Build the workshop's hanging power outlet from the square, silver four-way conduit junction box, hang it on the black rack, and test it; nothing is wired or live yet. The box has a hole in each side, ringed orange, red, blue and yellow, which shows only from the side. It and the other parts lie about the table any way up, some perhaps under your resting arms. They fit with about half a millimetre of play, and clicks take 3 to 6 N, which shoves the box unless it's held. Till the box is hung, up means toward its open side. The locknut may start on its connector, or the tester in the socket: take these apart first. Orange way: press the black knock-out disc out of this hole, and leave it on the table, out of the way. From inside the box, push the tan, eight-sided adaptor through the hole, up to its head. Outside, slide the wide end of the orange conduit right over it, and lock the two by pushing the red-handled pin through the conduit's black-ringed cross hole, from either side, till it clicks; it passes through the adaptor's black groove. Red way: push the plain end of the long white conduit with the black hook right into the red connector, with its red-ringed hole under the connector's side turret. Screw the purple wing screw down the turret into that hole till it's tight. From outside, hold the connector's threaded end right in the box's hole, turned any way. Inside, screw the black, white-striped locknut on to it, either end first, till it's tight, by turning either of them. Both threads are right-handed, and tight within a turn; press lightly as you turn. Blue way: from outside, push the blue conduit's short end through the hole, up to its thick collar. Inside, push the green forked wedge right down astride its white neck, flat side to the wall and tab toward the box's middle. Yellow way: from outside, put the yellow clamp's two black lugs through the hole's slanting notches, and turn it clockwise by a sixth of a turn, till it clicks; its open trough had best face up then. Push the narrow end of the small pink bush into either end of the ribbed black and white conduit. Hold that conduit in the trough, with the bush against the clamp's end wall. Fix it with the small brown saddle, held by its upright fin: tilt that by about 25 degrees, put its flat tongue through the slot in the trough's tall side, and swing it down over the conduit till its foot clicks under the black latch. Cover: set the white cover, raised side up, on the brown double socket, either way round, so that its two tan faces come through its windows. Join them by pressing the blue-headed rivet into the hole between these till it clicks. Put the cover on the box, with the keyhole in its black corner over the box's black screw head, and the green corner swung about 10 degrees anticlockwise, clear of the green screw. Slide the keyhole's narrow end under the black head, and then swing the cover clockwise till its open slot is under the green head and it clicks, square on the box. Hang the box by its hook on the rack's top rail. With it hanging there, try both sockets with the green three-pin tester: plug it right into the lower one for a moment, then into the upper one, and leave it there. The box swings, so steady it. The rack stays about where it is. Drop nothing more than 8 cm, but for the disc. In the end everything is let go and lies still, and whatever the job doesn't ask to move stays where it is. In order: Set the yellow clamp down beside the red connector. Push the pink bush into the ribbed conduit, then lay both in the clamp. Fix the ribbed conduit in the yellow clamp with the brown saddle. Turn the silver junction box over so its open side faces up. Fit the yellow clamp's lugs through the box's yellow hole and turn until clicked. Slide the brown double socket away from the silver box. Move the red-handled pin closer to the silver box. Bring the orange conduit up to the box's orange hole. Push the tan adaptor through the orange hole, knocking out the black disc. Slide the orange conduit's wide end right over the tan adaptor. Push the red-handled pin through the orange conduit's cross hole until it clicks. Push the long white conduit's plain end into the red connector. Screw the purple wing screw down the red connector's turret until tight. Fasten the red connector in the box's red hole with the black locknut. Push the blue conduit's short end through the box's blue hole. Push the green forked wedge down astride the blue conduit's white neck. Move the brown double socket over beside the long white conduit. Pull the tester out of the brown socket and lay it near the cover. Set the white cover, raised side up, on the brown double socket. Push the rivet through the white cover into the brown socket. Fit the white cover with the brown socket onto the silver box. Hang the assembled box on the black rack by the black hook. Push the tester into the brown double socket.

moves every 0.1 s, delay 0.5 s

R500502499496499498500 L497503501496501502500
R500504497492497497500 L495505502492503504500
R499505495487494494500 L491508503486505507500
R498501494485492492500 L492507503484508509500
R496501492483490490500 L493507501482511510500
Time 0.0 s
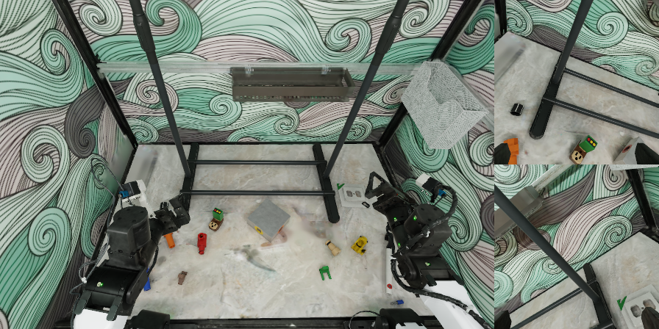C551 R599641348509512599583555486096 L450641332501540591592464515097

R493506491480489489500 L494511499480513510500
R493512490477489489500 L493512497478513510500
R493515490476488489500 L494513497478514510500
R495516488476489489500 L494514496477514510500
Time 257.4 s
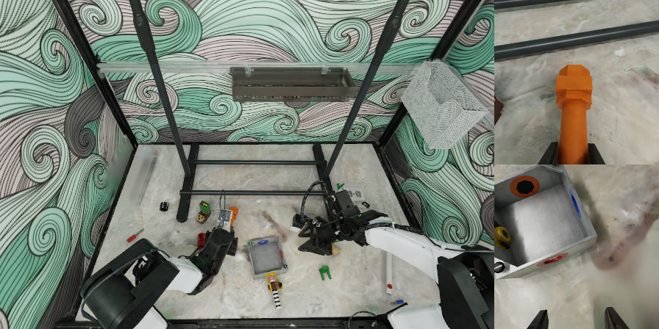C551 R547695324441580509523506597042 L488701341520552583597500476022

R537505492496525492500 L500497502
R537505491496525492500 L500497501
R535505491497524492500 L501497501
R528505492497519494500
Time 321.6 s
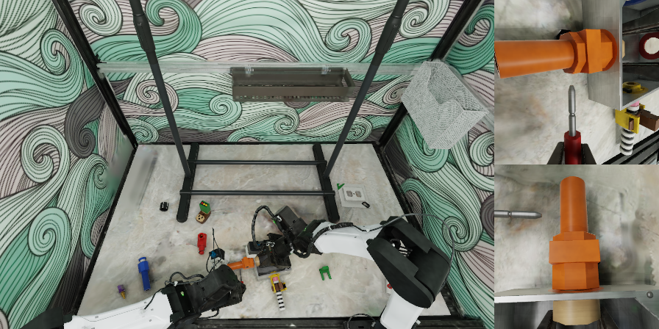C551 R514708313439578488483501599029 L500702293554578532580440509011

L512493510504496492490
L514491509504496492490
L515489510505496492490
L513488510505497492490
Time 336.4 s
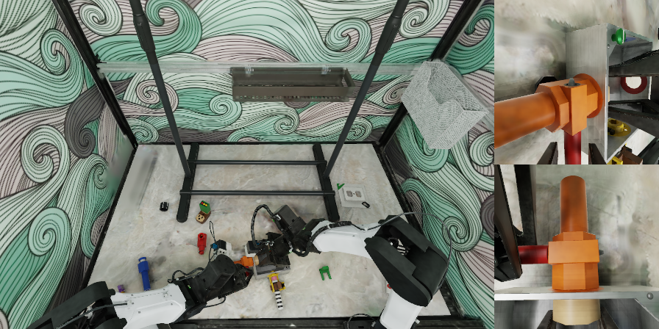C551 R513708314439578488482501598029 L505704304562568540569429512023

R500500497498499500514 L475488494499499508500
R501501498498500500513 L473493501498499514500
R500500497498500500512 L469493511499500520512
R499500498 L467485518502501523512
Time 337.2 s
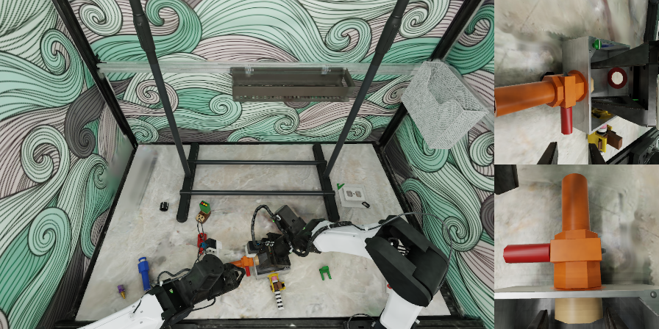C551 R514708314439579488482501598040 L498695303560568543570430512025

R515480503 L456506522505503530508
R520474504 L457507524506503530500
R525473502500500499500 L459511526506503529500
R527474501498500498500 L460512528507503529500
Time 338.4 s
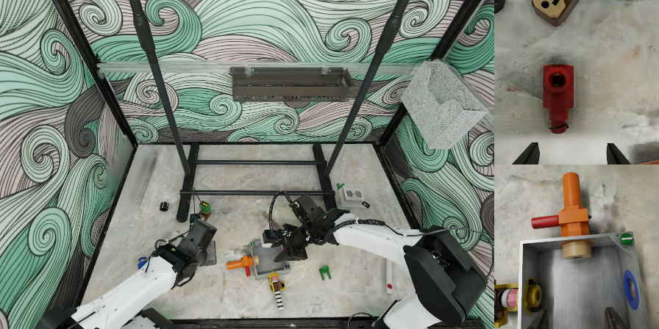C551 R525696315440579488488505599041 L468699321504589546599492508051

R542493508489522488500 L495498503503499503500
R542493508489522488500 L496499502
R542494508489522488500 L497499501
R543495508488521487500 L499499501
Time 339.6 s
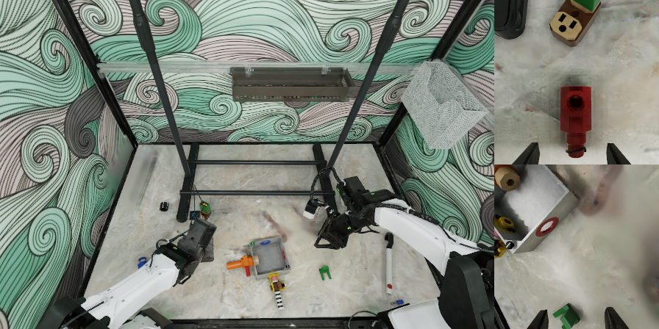C551 R561688323455589496552529580041 L465700324496586551600500507051

R545506503484520487500
R545506503485520487500
R545506502485520487500
R546507502485520487500
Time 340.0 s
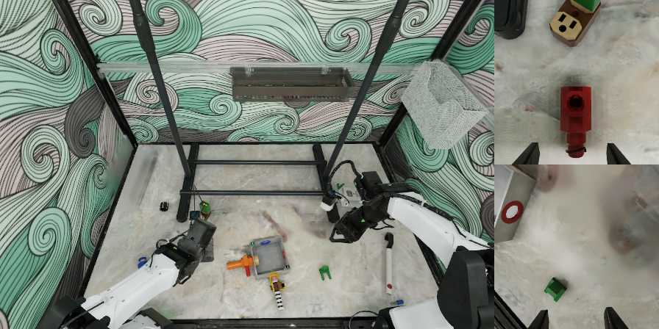C551 R573686326463593496571531563039 L465700324496586551600500507051

R546507502484520488500
R546509501484520488500
R545509501484520488500
R544509500484520488500
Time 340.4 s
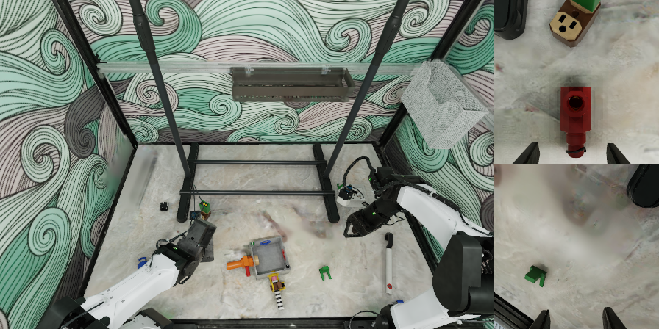C551 R586686329470595493586530542038 L465700324497586551600500507051

R545509500483520488500
R545510500483520488500
R543511499484519489500
R531509496486513491500
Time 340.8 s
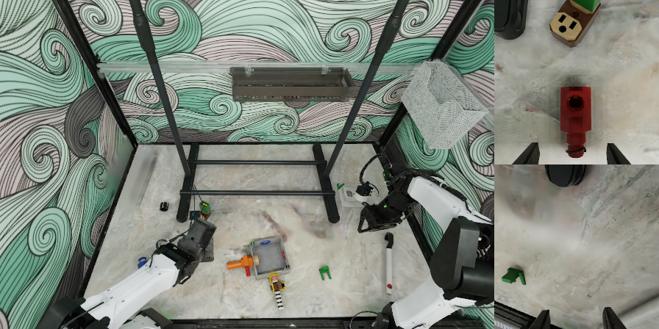C551 R600688332477597488595525518038 L465700324497586551600500507051

R527508495487511492500
R524508494488509493500
R523509496488509493500
R521509495489508494500
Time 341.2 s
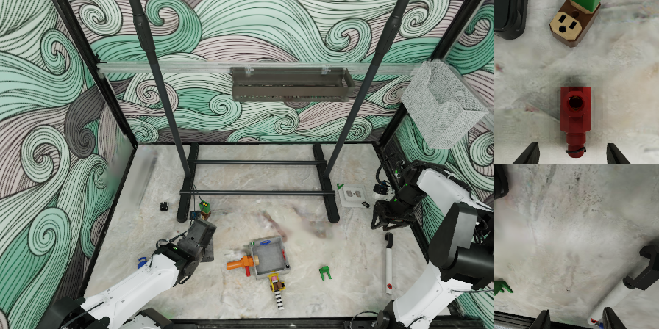C551 R612690335482597482598517494038 L465700324497586551600500507051

R518508494490506495500
R515507494491504496500
R514507494491504496500
R514508495491503496500
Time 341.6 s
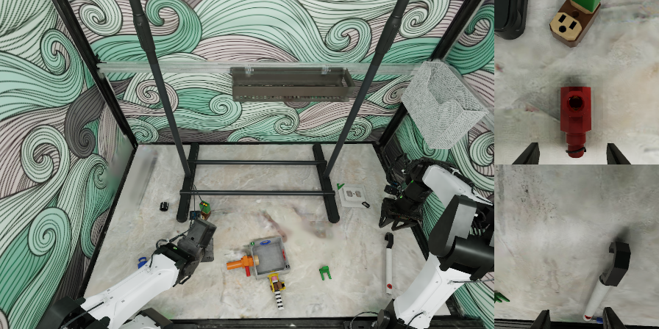C551 R620691336484596478597511479038 L465700324497586551600500507051

R514509495491503496500
R514509495491503496500
R511508494492502497500
R509506493492501498500
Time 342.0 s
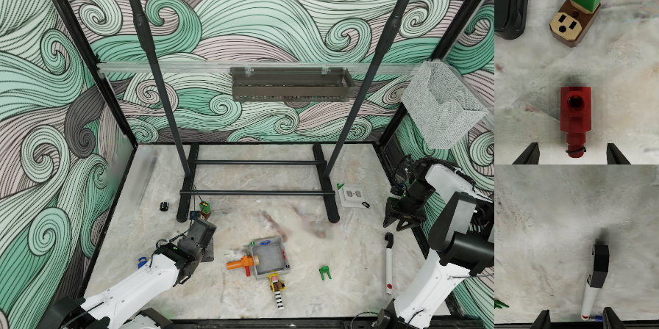C551 R624692336485596475596507471038 L465700324497586551600500507051

R507505493493500498500
R506505494493499498500
R506506494493499498500
R506506494493499498500
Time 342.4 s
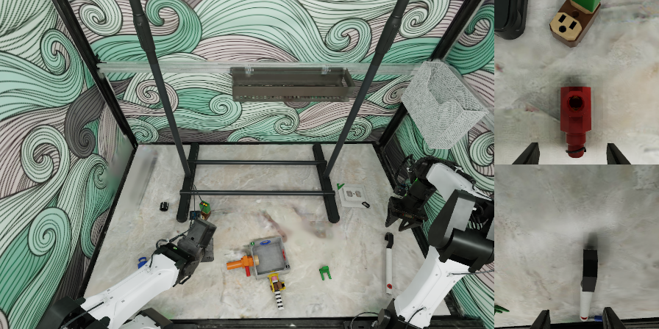C551 R626693337486595474594505467038 L465700324497586551600500507051

R504505494495499499500
R503502495497499499500
R502500497
hold
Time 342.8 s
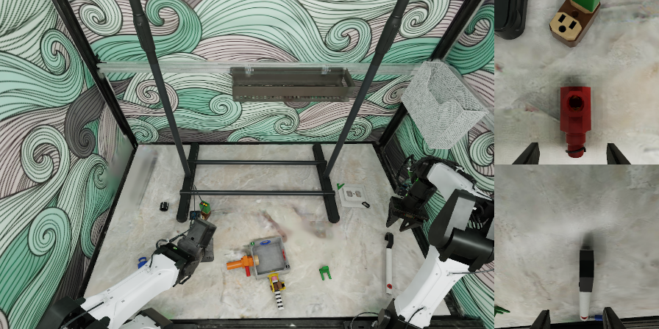C551 R627693337486595473594504466038 L465700324497586551600500507051

hold
hold
hold
R497508497 L500507504
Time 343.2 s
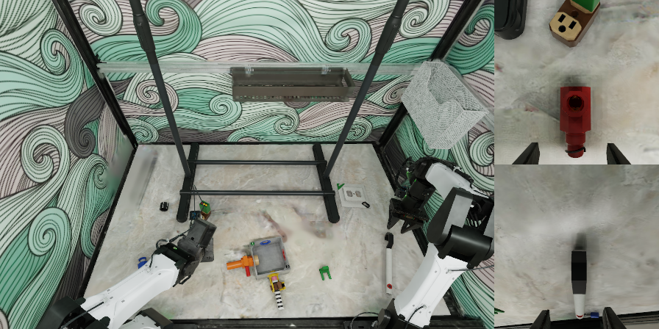C551 R628695336488594468594501466038 L465700324497586551600500507051

R496514495501499500500 L500513508
R496515495 L500514508
R498513499 L498517507
R500510502504498498500 L499515507
R499510501504498498500 L499515507
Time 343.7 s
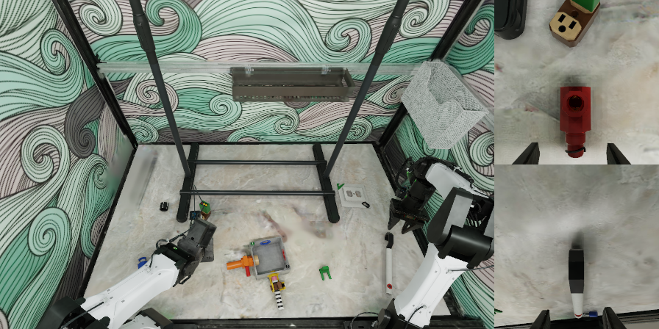C551 R628695335488594468594500466038 L465700324497586551600499507051

R499509500503498499500 L499513506
R500507501504499499500 L499512505
R501506502504499499500 L499512505
R500506501504499499500 L499513504
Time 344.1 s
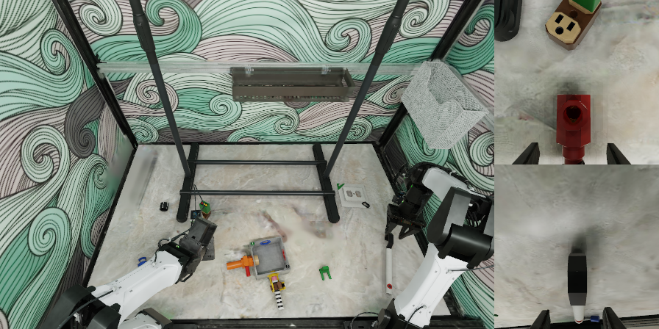C551 R627700332487593465594500466038 L465703326497586551600499508051

R500505501504499499500 L498512504
R500502502503499499500 L498509502
R500500503503499499500 L498507501
R500498504503499499500 L498506499
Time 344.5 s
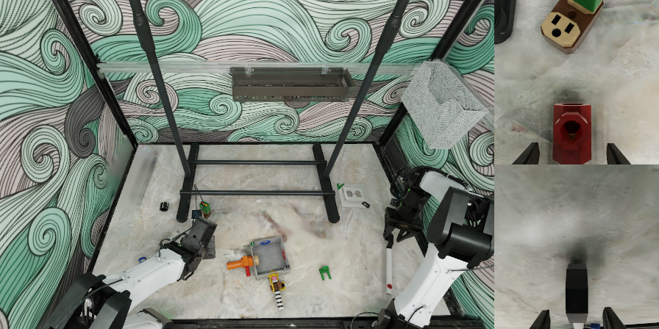C551 R627703331488593465594500467038 L465706328497586551600499508051

R500498503503499499500 L497507498
R500498503503499499500 L497507497
R500498503503499499500 L497507497497501501500
R500497502503499499463 L497506498498500501460
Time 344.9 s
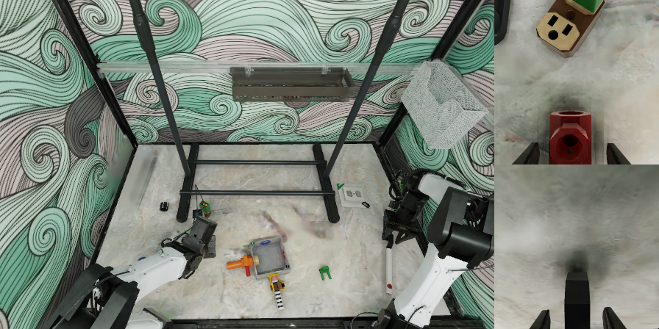C551 R626705331488593466594500467038 L466708330497586551600498508051

R500496501502499499463 L498503499499500501460
R501496501502499499485 L500501499499500500468
R501497501501500500487 L500501499499500500471
R500499500500500500487 L500501499499500500471
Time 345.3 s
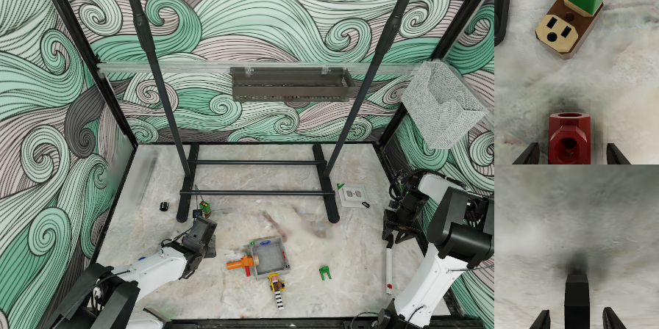C551 R627706331488593466594500467038 L465709330497586552600498507051

R500500499500500500487 L500501499499500500471
R499500499
R500500499
hold
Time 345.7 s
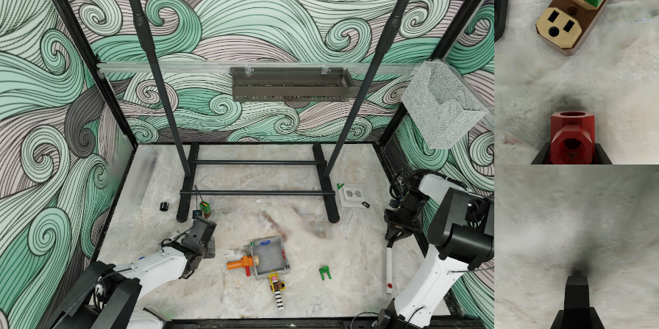C551 R627705331489594468594500467014 L465709330497586551600499507030

hold
hold
hold
R500490500 L500491499
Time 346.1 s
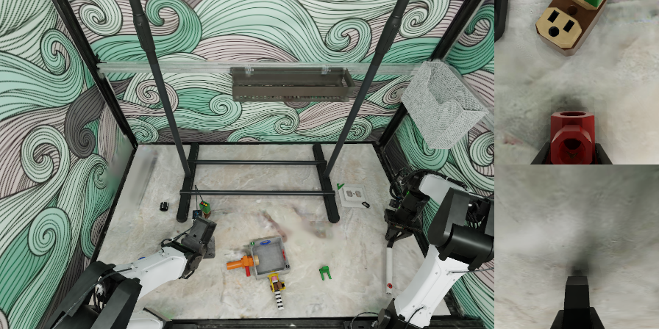C551 R627705331489594468594500467014 L465709330497586551600499507030

R500481500 L500482499
R500473500 L499474499
R500469501 L500467501
R493469504500502500490 L502471505503504500490
R486471507500505499490 L504479505503508500490
R476471512501510499490 L506486505503512500490
R468471518502514498490 L508487507503515500490
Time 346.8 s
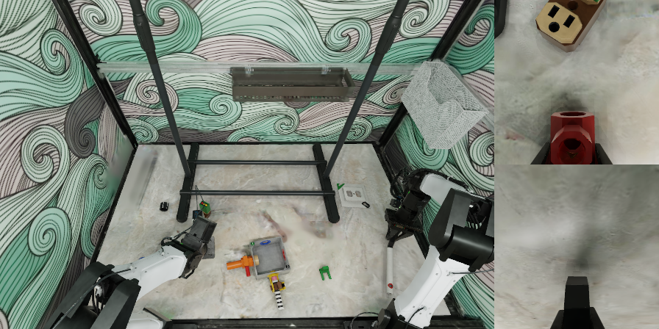C551 R627703331489594469594500467014 L465709329497588548600500507030

R470474517502515498490 L510486509505515499490
R467476518503517499490 L511485510505516499490
R465478518503519500490 L513484512506518498490
R465480517503519500490 L513483513507517498490
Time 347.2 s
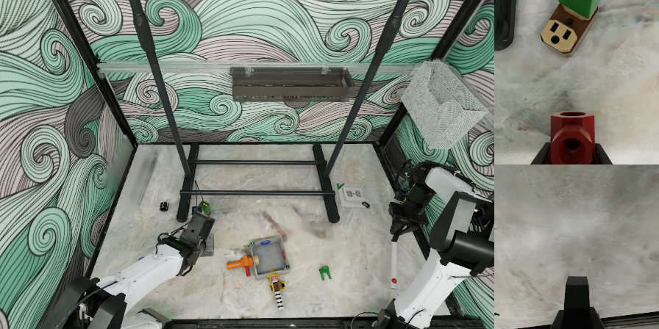C551 R626694333491595471594499466014 L465703328499588547600500503030

R461482518504520501490 L514482514507518497490
R458484518504522501490 L516482516508520497490
R461486517504521501490 L515482517508518497490
R458488518504521502490 L516483517508519497490
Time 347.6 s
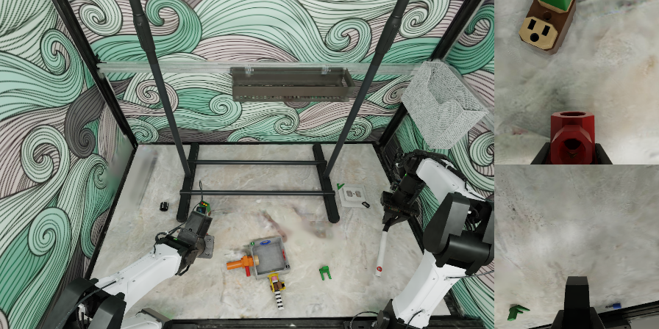C551 R617687339491596475590497457014 L466704328505589545599500489030

R457490518504522503490 L516484516508520497490
R459492518504521503490 L515486516508519497490
R457495518504521504490 L516486515508519497490
R455497518504522505490 L517486516508520497490
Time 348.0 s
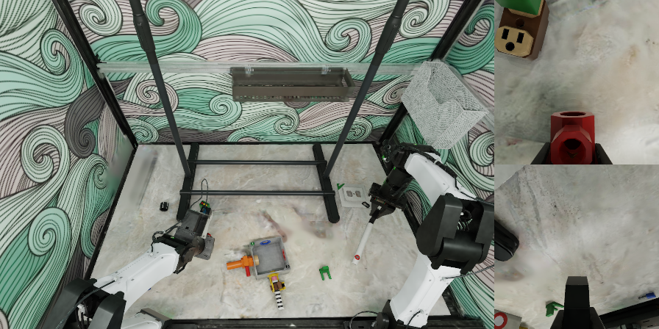C551 R606683343489597479583497444014 L468703328512590543596500473030

R455498518504521505490 L516486516508519497490
R454502515503521505490 L516486516508519497490
R453506512502521506490 L516487515507519497490
R454509510502520506490 L516487515507519497490
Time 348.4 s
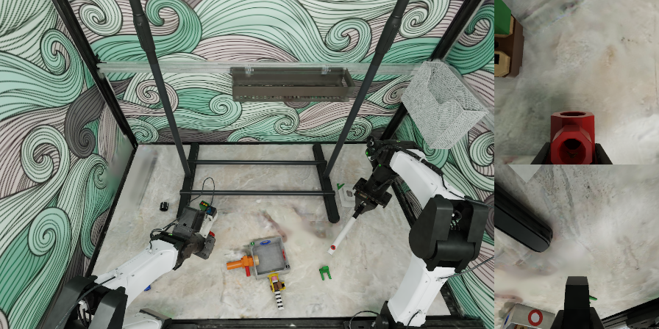C551 R595681346486597482574498432014 L470703329520589540591499459030

R454512508501520507490 L515488514507519497490
R453514508500520508490 L515490512506520497490
R455514508500519508490 L514491511506519497490
R455517507500518508490 L515492510505519497490
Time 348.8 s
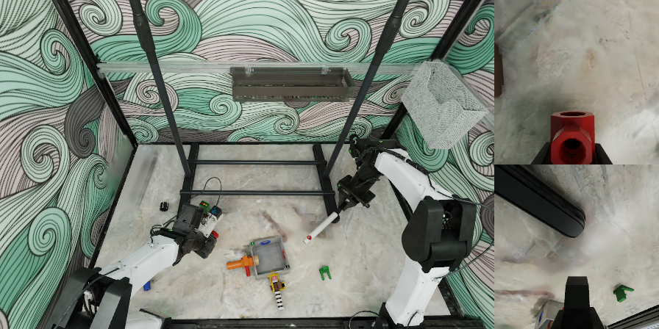C551 R580681349481597487560501420014 L473703330528589536581498442030

R454519505499518508490 L515492509505520497490
R456520504499517508490 L514492509505519497490
R456522503498516508490 L514493508504520497490
R457525503498516509490 L514494507504520497490
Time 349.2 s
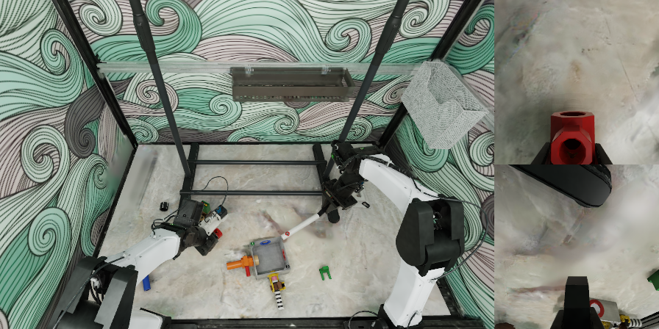C551 R568686348476596489547502412014 L476704332535588532570498429030

R461526503497515508490 L514494507504519497490
R465528503497513508490 L514495506504521497490
R470527504497511507490 L514496506504522496490
R477526503496508505490 L513495506503519496490
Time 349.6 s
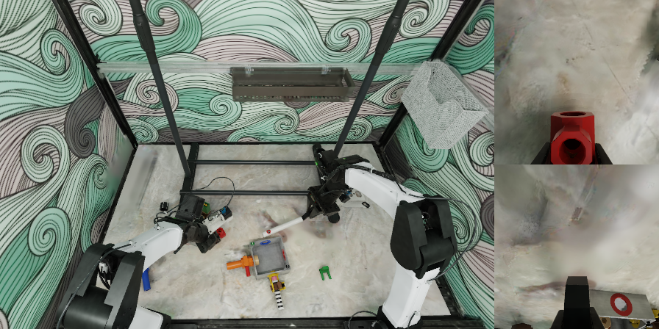C551 R555692347471595491535502406014 L478705334540588526557498418030

R484520503496506504490 L515496504503519496490
R489514504497504503490 L517496503503518497490
R492512503498503502490 L517496503503516497490
R493512501497502502490 L517495502502511497490
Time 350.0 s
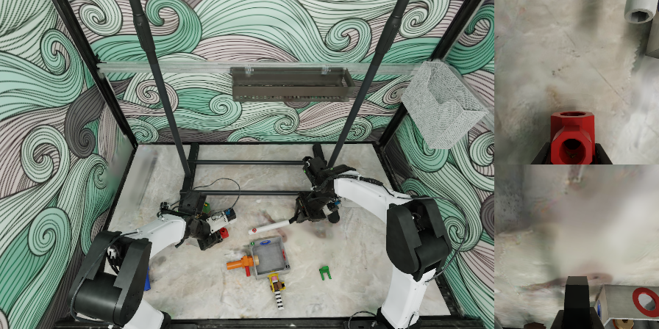C551 R546697345465593494524502403014 L481706335544588519541499409030

R494512500497501502490 L518493501502508496490
R494512499497501502490 L519491501502505496490
R495510499497500501490 L519491502502504496490
R496507499 L519491503501503496490
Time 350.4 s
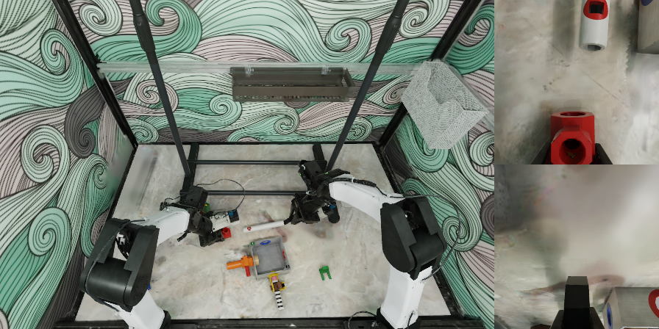C551 R543700346462593494519502402014 L482707336547587513528499404030

R497502500 L517491504501502496490
R498499501 L514492504501501497490
R499498502 L511492503501500497490
R499498502 L510492503501500497490
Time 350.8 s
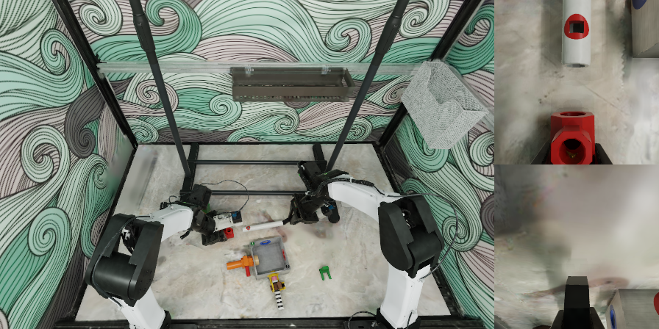C551 R542702346461592494518501402014 L485708336548587510520500402030

R500498502 L509492503501500497490
R500498502 L509492503501500497490
R500498502 L508492503501501497490
R499498502 L506494503
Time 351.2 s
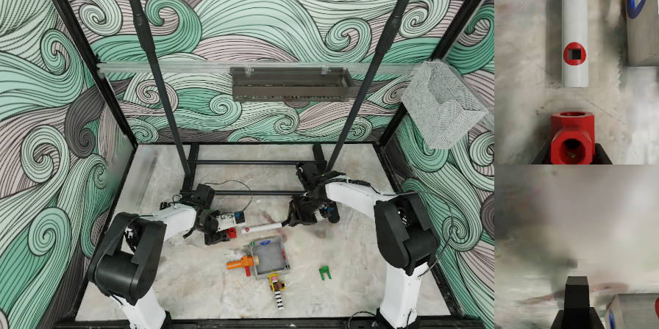C551 R541703346461592492518499402014 L487708337548587509518500402030

L504496501
L502498500
hold
hold
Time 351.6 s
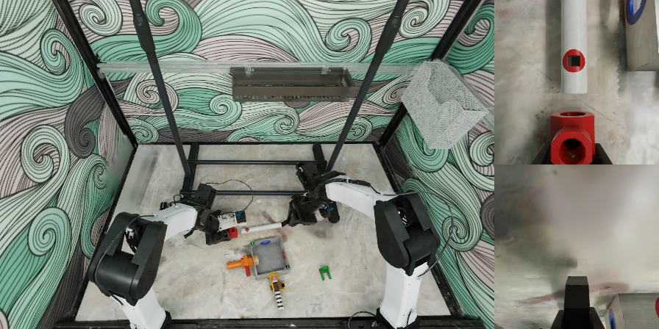C551 R541703346461592492518499402014 L488708337549587509518500402030

hold
hold
L500498500
L501497500500499502490
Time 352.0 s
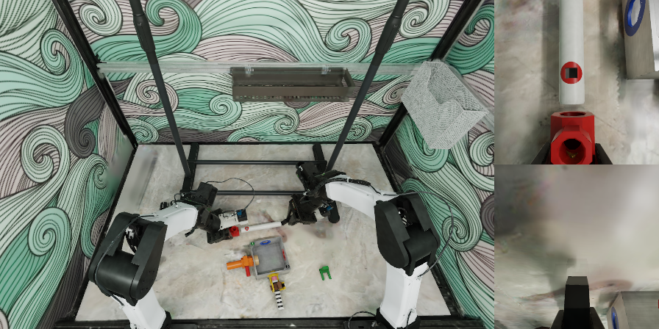C551 R541703347461592493518500402014 L490706337551586509518500402030

L502496500
L502495500500499503490
L500495501500499504490
L499495502500498505490
L498496502500498504490
L497497502501499503490
L497498502
L497498502
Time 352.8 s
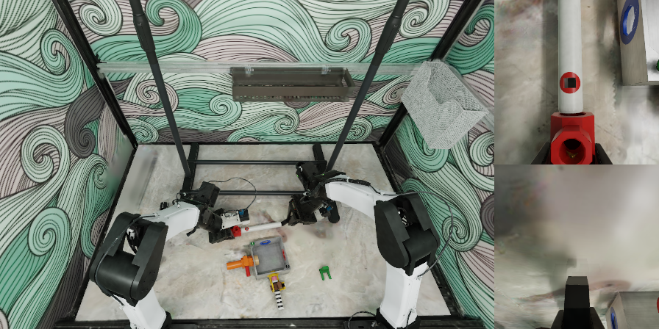C551 R541703346461592492518499402014 L492706337551586508517499401030

L498498502
L498498502
L498498502
L498498502
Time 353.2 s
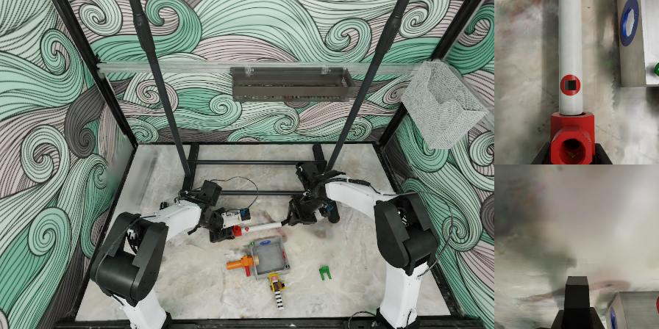C551 R541703346461592492518499402014 L492705337549587507518498402030

L498498501
L499498501
hold
hold
hold
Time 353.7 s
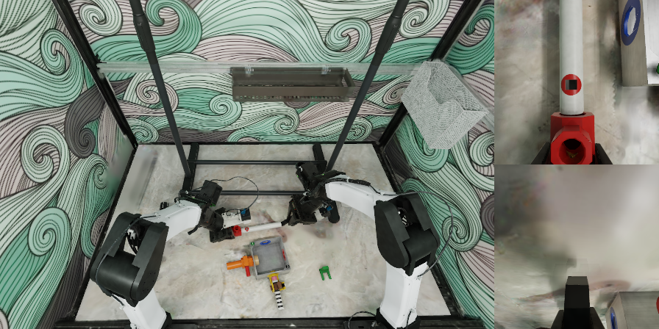C551 R541703346461592492518499402014 L492705337548587508518499402030

hold
L500500500499500501490
L501500500
L502500499498500501490
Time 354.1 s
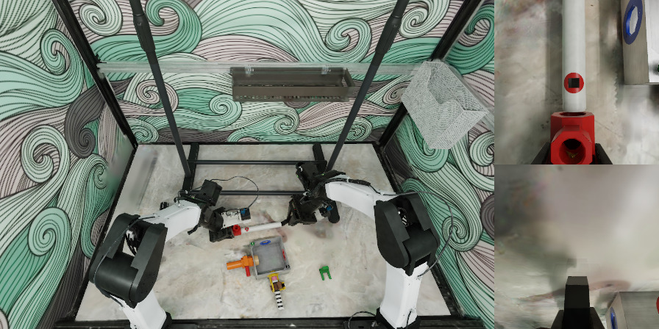C551 R541703346461592492518499402014 L491704338548588509518500402030

L502502498
R499500500 L503502498
R498499500500500501490 L504501500499500499490
R496498500500500502490 L506501501
R495498499 L508500502500501497490
R497500498 L510497504501501496490
